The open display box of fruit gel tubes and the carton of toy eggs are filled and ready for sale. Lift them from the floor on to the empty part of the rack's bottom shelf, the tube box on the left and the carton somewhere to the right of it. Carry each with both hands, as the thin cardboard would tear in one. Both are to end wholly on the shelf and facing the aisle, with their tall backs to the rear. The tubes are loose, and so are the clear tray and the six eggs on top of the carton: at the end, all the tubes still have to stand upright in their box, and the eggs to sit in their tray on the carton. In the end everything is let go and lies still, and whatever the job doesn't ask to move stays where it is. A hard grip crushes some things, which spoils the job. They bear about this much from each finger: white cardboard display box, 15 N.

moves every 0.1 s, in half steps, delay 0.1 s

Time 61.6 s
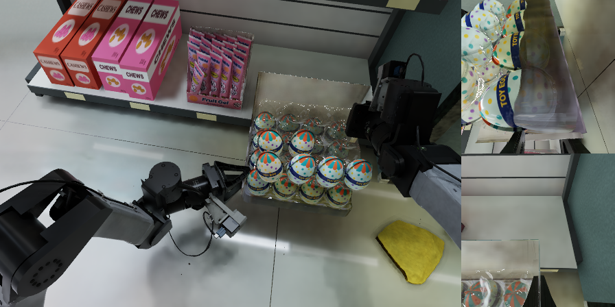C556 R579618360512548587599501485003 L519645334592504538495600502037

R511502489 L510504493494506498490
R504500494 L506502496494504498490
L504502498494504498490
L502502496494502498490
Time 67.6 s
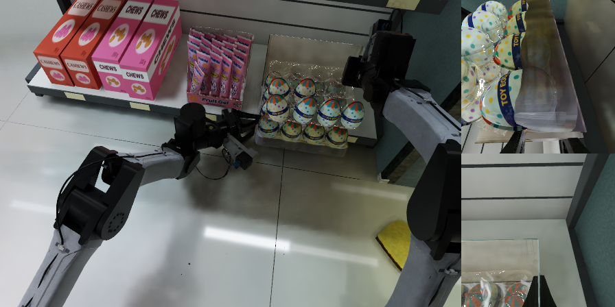C556 R588625404514547587599502483003 L528652377593503535497600498037

L498506500
L500506500
R500502498498500500540 L500506500502500502540
R500502498498500498540 L498506500502500502540
R504516494493498488540 L498504500502500500532
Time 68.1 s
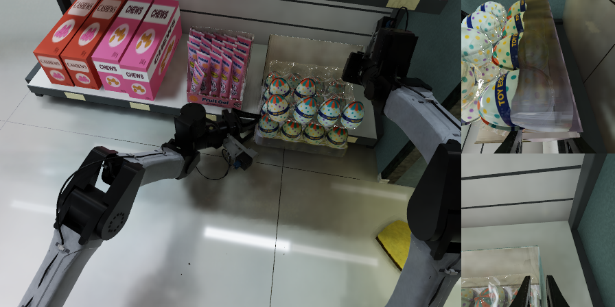C556 R587619406511542590597513482040 L528656377593506535495600496073

R509548484483496477530 L500482500
R511552485484496473520 L502470500506500496500
R509550484484494473506 L500472500506500496500
R509544486485494475500 L500472502506500496500
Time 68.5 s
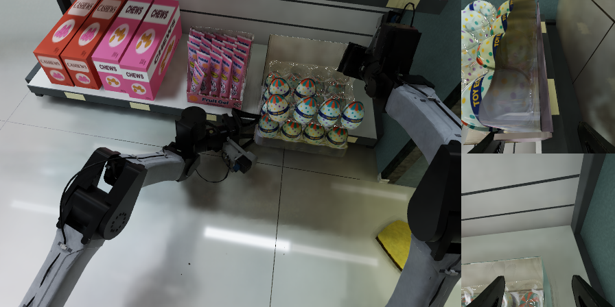C556 R587622405511544589597513481070 L528657377593506535495600496075

R508526492489494479500 L500476502
R506516496493496482500 L500478500
R504510498495496486500 L500478500
R502508498497496490500 L500480500
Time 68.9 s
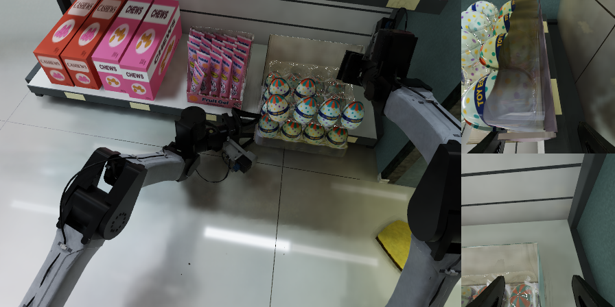C556 R588624404514546588598504482070 L528656377593505535496600497075

R498506494498498494500 L494482498
R497502488 L488482495
R494488472 L471482486
R486466457504500498500 L455480481
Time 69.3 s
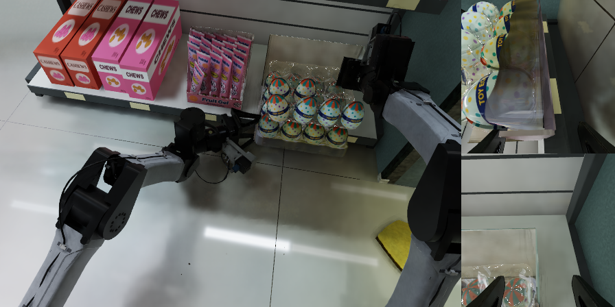C556 R588629401514550585599501483070 L527657376593505536496600498076

R483438443508498498500 L437478476
R478422435512498499500 L427476478
R481436453510498499500 L443478485
R483442453508500500500 L445476479
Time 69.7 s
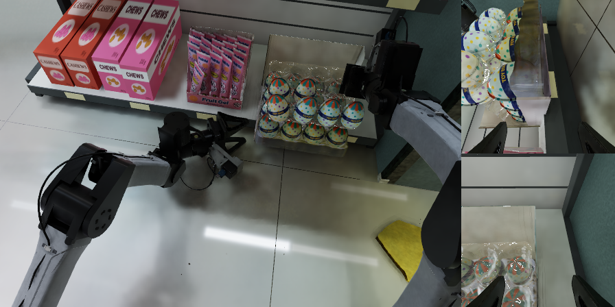C556 R587621391515548586599500483070 L516655372593504537496600498076

R483452443 L444476471
R485458443 L446476471
R480452439506498502500 L439472472
R476458432508498502500 L434470468
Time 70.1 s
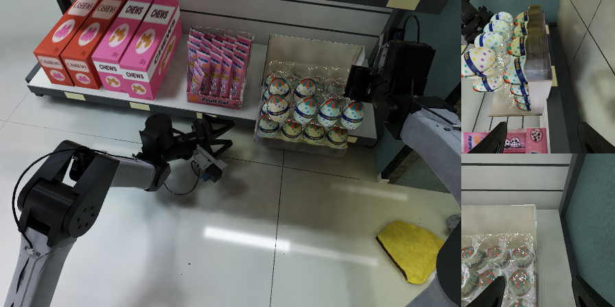C556 R585615382515547587599499483070 L508653368593504536497600498076

R474470432 L438472468
R470478432 L438470470
R468486428504500502500 L438472470
R466492424504502502500 L438472470
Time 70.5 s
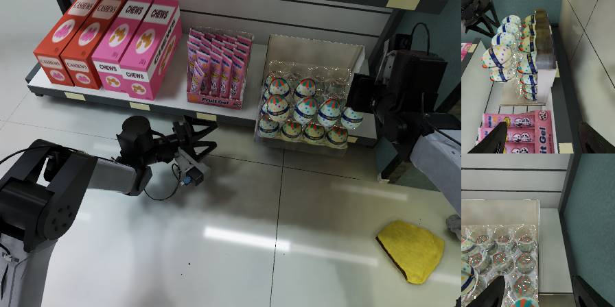C556 R580612368514546588599498485070 L496649363593504537497600498076

R464498426508502504500 L433470474
R462506428510504505500 L429468476
R464508436510504505500 L433470478
R461518444510504505500 L433470478
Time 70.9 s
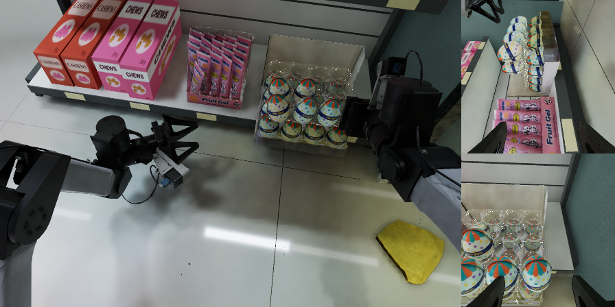C556 R575614356514544589599497486070 L485644360593503537497600498076

R459526450512506505500 L433470476
R459534454512506505500 L435472476
R458544462512506505500 L439474476
R460550470516508505500 L443480477498506502500
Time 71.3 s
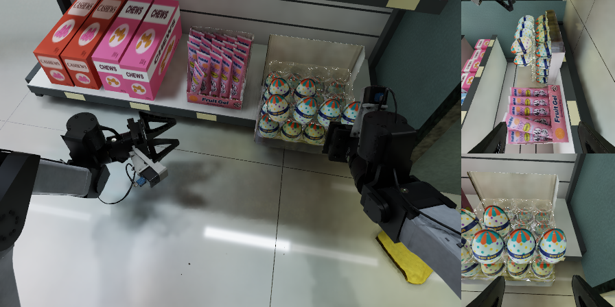C556 R567620348513538592599497487070 L475639358593502537498600500076

R465548476514508505500 L453486479496506502500
R469558486512508503500 L463488482
R470564500514508503500 L473492484
R472572504508506500500 L481498487
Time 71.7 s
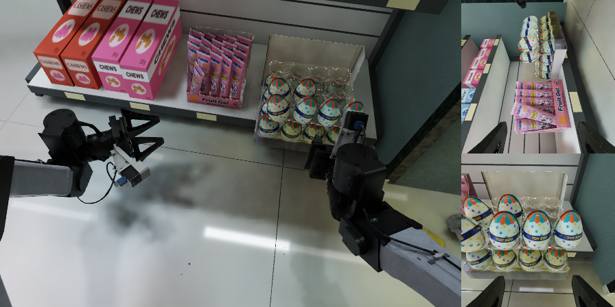C556 R560627346514526596599500486070 L468636356593503536497600500076

R474584504504506498500 L486502491
R471574508508504498500 L492502494
R471574508506504498500 L494502494
R482558503 L494502494
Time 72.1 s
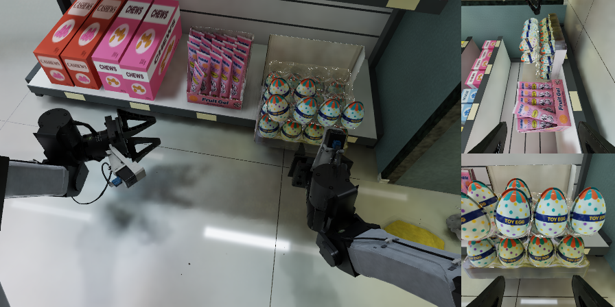C556 R555638347515520597599501485070 L467636355593503535497600500076

R486546503500502496500 L494502496
R486534505 L494502496
R482542505502500498500 L496502498
R484540503
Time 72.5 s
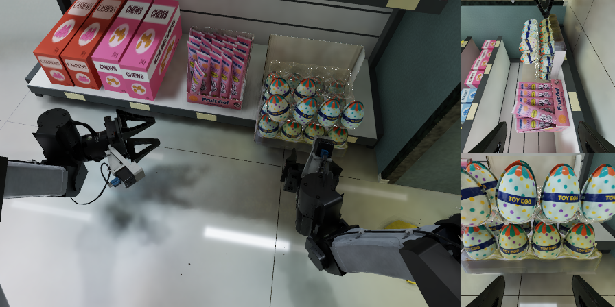C556 R553644348516517597599500484070 L466636355594503535497600499076

R486536501500500498500
R488530501
R488522501
R488522501500500500500
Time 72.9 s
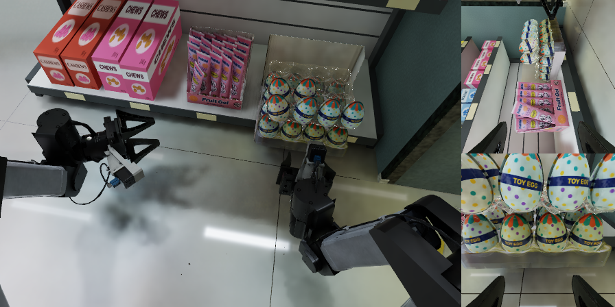C556 R551648348517517597599499483070 L466636355594503535497600498076

R488520503
R486526503502500500500
R488520503
R490514503
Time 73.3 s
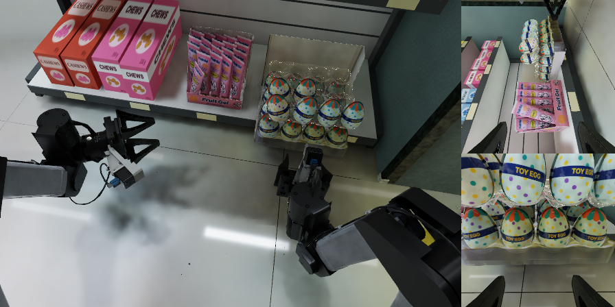C556 R551650348517515597599499483070 L466636355594503535497600498076

R492508504
R492506504
R490506503
R490506503
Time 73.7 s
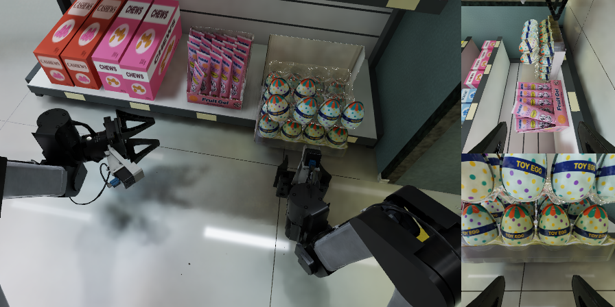C556 R551650348517515597598498483070 L466636355594503535497600498076

R492502504
R494498504
R496496506
R496496504
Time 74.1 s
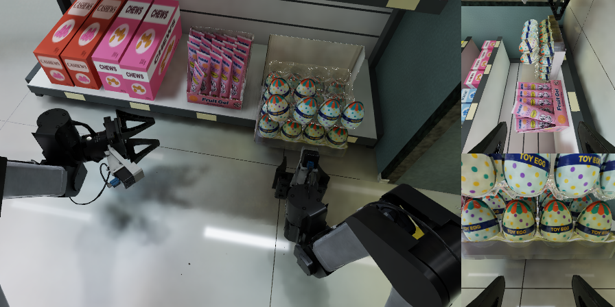C556 R550652348517516597599498483070 L466636355594503535497600498076

R496494506
R498494504
R498496504
hold
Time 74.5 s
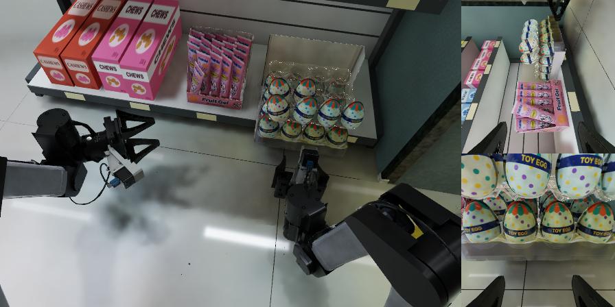C556 R550651349517515597599499483070 L466636355594503535497600498076

hold
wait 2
R500500504
R502500508
R503502520
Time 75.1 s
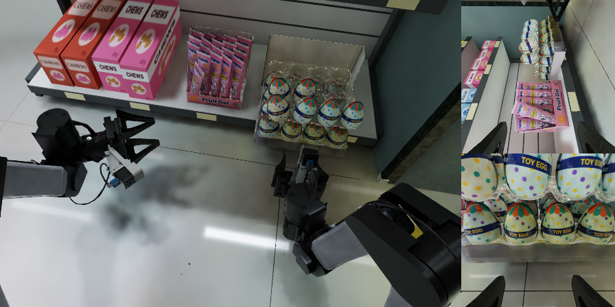C556 R549651349517514598599500483070 L466636355594503535497600498076

R506506530
R506506538
R512506541
R510502537
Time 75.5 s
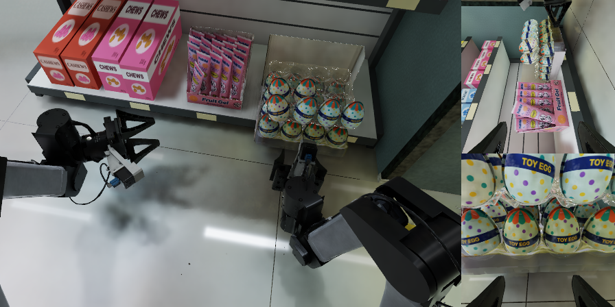C556 R549650355518513597598501482070 L466636355594503535497600498076

R508500533
R508496531496496498500
R508492531
R510490535
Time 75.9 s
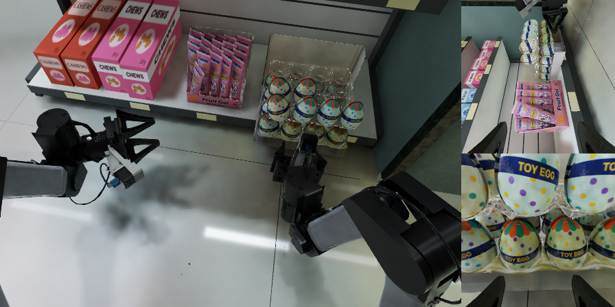C556 R549649359517514598598501482070 L466636355594503535497600498076

R514488537
R516488541
R516492543
R515498547
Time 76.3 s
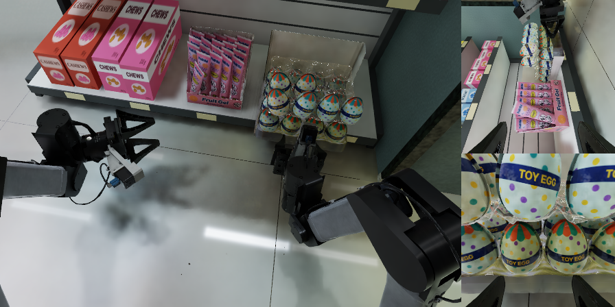C556 R550648364517514597598502482070 L466636355594503535497600498076

R517504547
R517510547
R517514545496496496500
R517518545494496496500
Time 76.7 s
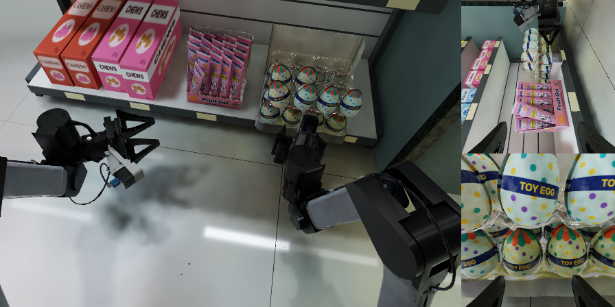C556 R551647371518512598598503482070 L466636355594503535497600498076

R517522545494496496500
R518524541492496496500
R518526537492496496500
R518526531492496496500
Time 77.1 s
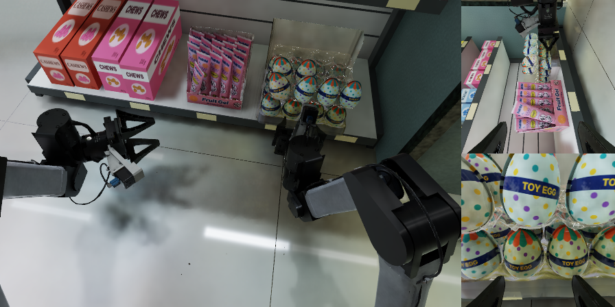C556 R552647377517512598598503482070 L466636355594503535497600498076

R517528521492496496500
R517528519492498494500
R517528519490498493500
R519530523490498495500
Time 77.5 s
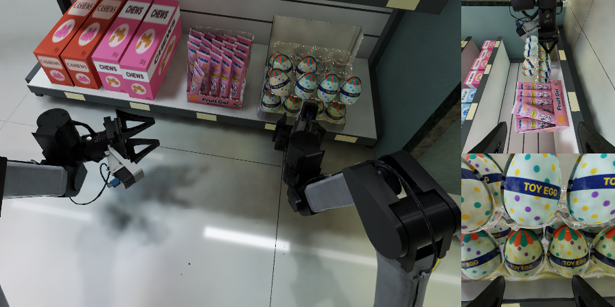C556 R552647379517511598598503483070 L466636355594503535497600498076

R519528519490498495500
R519528517492498496500
R517530515492498496500
R517530513490498495500
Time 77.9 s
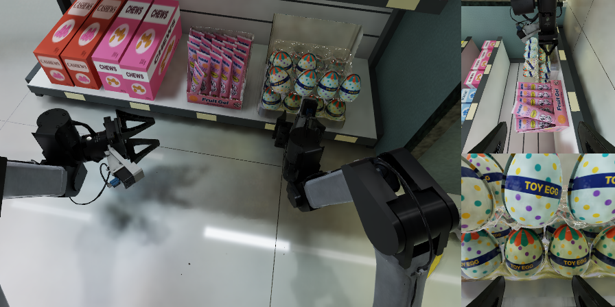C556 R552647381517511598598503483070 L466636355594503535497600498076

R518528509490498495500
R518528507490498495500
R518528507490498495500
R518528505490498495500
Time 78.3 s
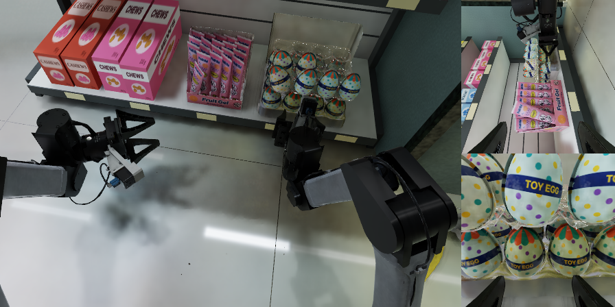C556 R552648382517512598599503483070 L466636355594503535497600498076

R516524505492498496500
R512524501494500498500
R510522499
R506516496
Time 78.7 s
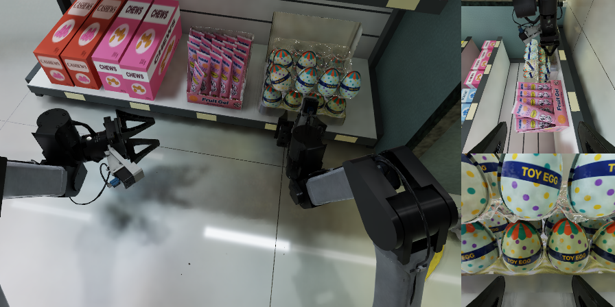C556 R554651383516515598599500484070 L466636355594503535497600498076

R500496496
R496486496
R496486496
R496486496
R496486496
R496486496
R496488496
R496488496
R498488498
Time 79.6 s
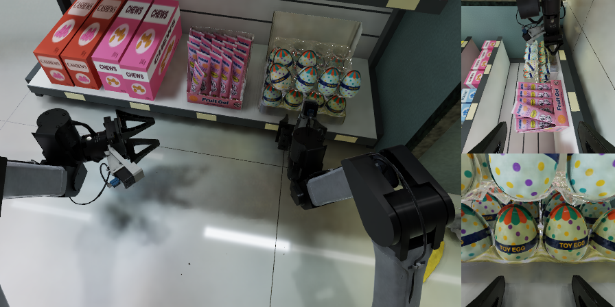C556 R555653383516516597599500484070 L466636355594503535497600498076

R500488500
R498488500
R498488500
R498492500
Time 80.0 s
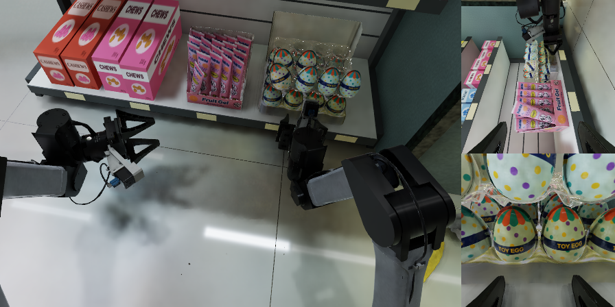C556 R555652383517515597599500483070 L466636355594503535497600498076

R498496500
hold
hold
R496500492500498500460
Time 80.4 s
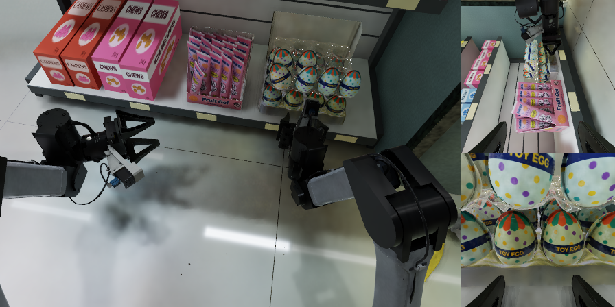C556 R555651383517515597599500483070 L466636355594503535497600498076

R495498486500498500460
R486492467500498500471
R477488455500498500489
R455478451504490500495
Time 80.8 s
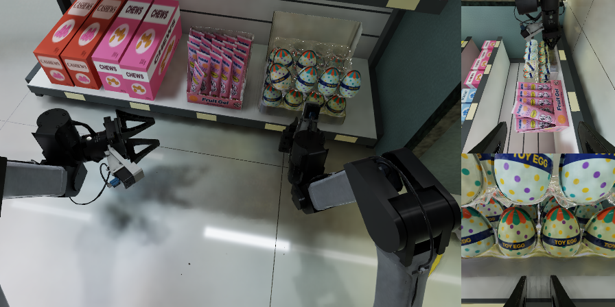C556 R553650378515515598599500484021 L466636355594503535497600498076

R443472455506486498500
R457482473504488498500
R451482487504484496500
R440480495506478496500
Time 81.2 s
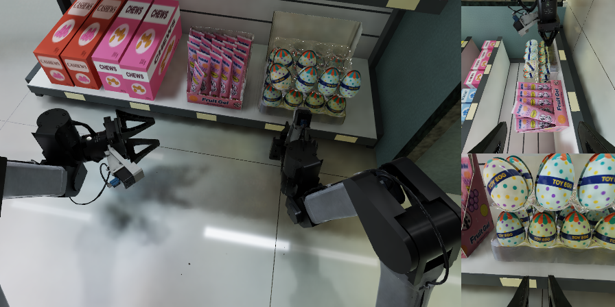C556 R546646372509512599600502491021 L466636355594503535497600498076

R426476494506472496500
R416470497508468496500
R410464503510464497500
R409462507512464497500
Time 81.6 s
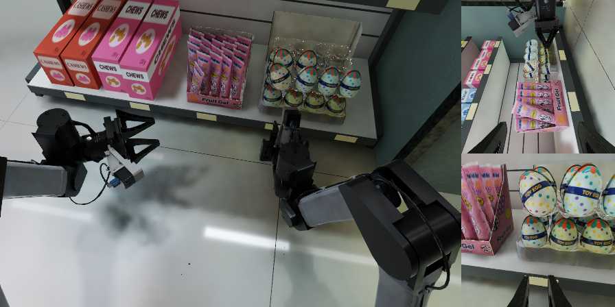C556 R535644370497509600600502503021 L466636355594503535497600498076

R403452516514462497500
R399448522516458497500
R409458523514462497500
R408470527512460495500
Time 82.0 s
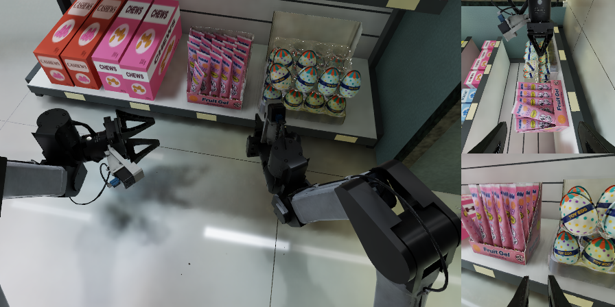C556 R523635372480501598598502520021 L466636355594503535497600498076

R404478532512458493500
R414492529508462492500
R414500527507460490500
R416502527507460490500
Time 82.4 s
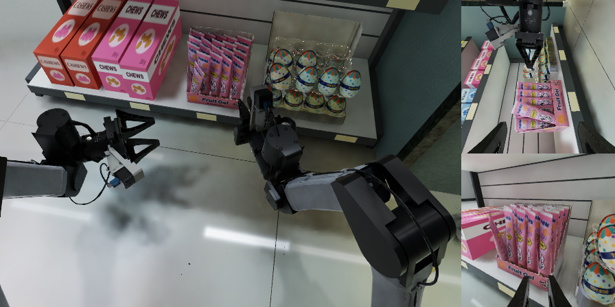C556 R513629376465494593594500535021 L466636355594503535497600498076

R418500529506462492500
R441510521504472492500
R449514519502476492500
R453516519502478492500
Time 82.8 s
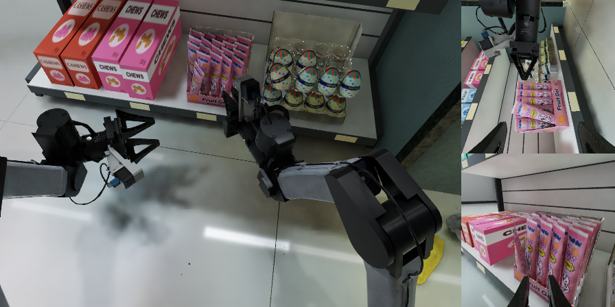C556 R504625379453491587588498548021 L466636355594503535497600498076

R455514521502478492500
R459514518502480492500
R465518518502482492500
R469520518500486494500
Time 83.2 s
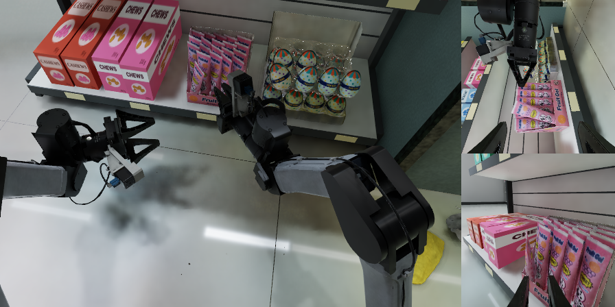C556 R499623380446488583584496554021 L466636355594503535497600498076

R471522518500486494500
R473520518500486494500
R473520518500486494500
R477522515500490494500
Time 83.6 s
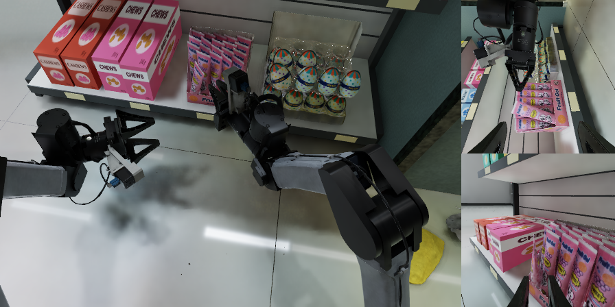C556 R496622381442487580581495558021 L466636355594503535497600498076

R481526513498492494500
R487528513498494494500
R489528513498496494500
R489528513498496494500
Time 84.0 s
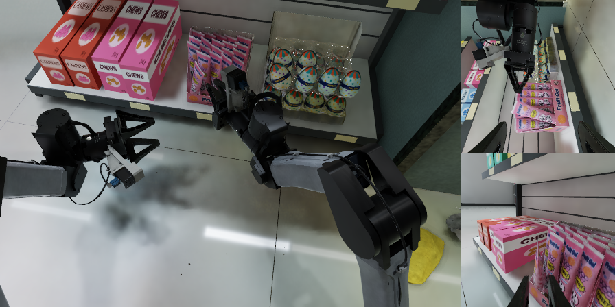C556 R496622381441487579580495559021 L466636355594503535497600498076

R489528513498496494500
R491526510498496494500
R496512506
R498502504
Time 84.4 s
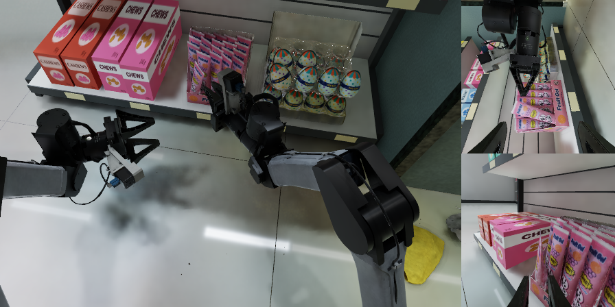C556 R494626382439490578579494561021 L466636355594503535497600498076

R502496504
R504500504
R504504502
R504504502
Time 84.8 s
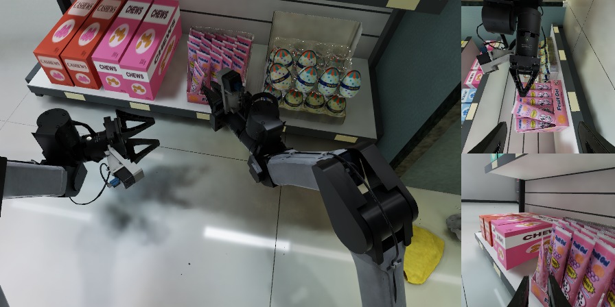C556 R494625382438489578579493562021 L466636355594503535497600498076

R504502502
R504502502
R504500502
hold
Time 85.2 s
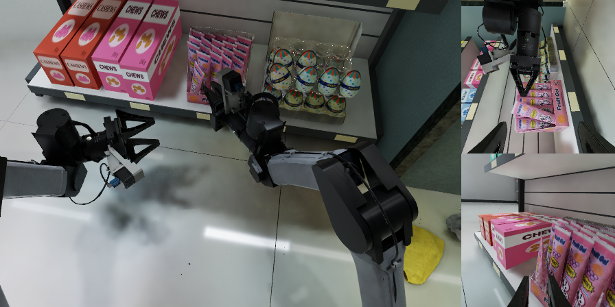C556 R494625383438489578579493561021 L466636355594503535497600498076

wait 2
R498500504
R496500508
R489496517
R483494525
R480492527
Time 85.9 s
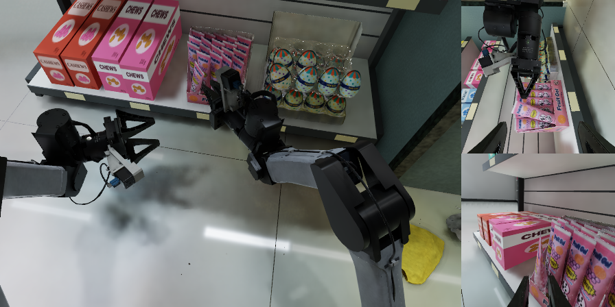C556 R493626385438490578579493561021 L466636355594503535497600498076

R481494523
R485496515
R485496511
R485496511
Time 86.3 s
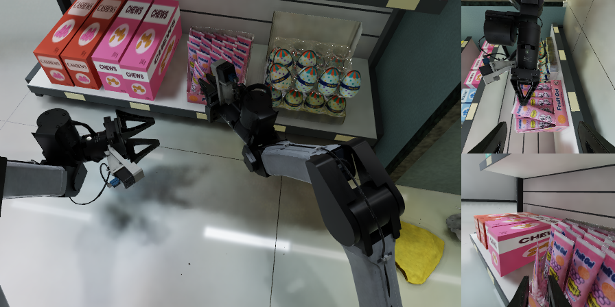C556 R491625389438490578579493561021 L466636355594503535497600498076

R483496511
R484496507
R484496505
R484496503
